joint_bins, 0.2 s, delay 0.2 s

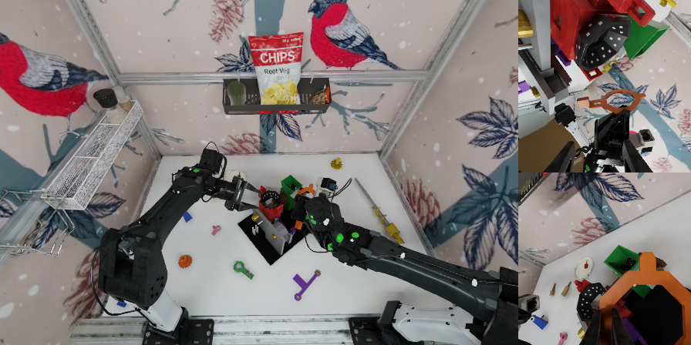R joints 49 76 52 -3 33 50, 330 -68 223, 89 22 -40, -3 -85 -53, 11. L joints -15 98 81 -47 58 -78, 330 70 216, 0 -88 -47, 74 -32 60, 43. Camera -51 62 798, 65 0 -76, -1 -100 -1

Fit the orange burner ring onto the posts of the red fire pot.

129 135 133 137 128 125 0 128 129 130 125 128 130 126
